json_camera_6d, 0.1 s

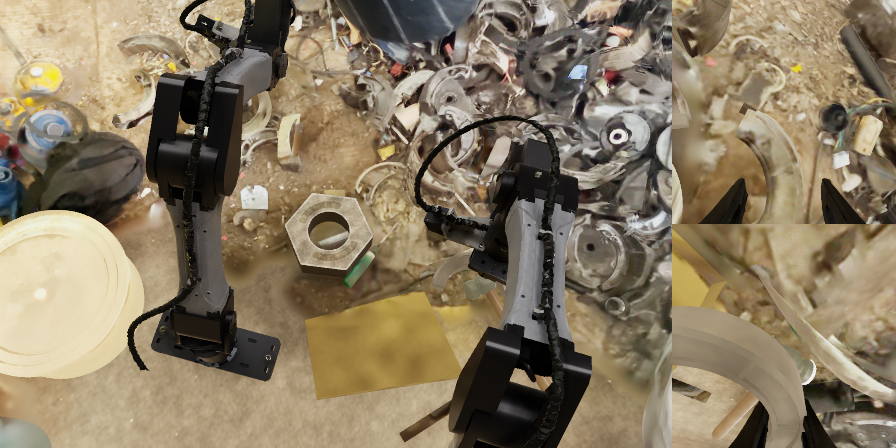R 235 64 873, 1 41 91, 46 -81 36, 25. L -158 -323 1055, -29 -36 89, 46 -86 -20, 54. Camera 928, 0 -38 -93
{"right": {"position": [0.235, 0.064, 0.873], "rotation": [-0.886, -0.420, 0.197, 0.464, -0.810, 0.359], "gripper": 0.025}, "left": {"position": [-0.158, -0.323, 1.055], "rotation": [-0.838, -0.351, -0.418, 0.463, -0.863, -0.203], "gripper": 0.054}}

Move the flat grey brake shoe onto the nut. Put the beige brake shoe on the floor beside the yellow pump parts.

{"right": {"position": [0.235, 0.064, 0.873], "rotation": [-0.887, -0.418, 0.196, 0.462, -0.811, 0.360], "gripper": 0.000}, "left": {"position": [-0.155, -0.325, 1.065], "rotation": [-0.837, -0.372, -0.402, 0.477, -0.855, -0.203], "gripper": 0.054}}
